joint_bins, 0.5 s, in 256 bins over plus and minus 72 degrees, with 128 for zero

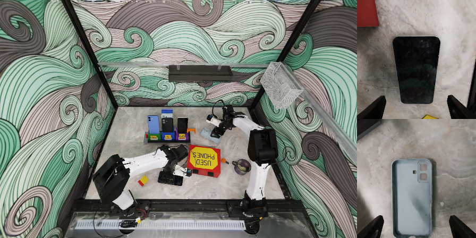R joints 7 121 92 -44 -18 -46, 456 -196 64, 24 34 -91, 83 -56 1, 85. L joints -52 91 57 -57 2 46, 155 98 63, -2 -1 -100, -99 15 2, 82. Camera -120 60 894, 64 0 -77, 0 -100 1

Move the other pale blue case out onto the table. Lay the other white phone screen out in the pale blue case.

129 129 127 131 128 129 235 128 129 126 132 128 128 225
